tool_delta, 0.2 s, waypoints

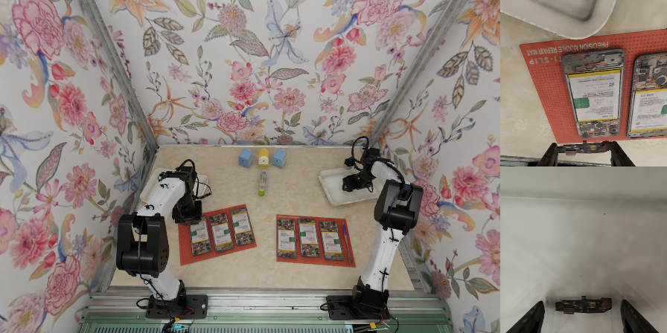R 480 897 599, -7 97 24, 96 1 27, 62. L -220 823 385, 0 99 -11, 99 2 15, 46. Camera 913, 1 78 63, 100 -1 0

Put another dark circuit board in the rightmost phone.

R500500500500500500501 L493533501498510497494
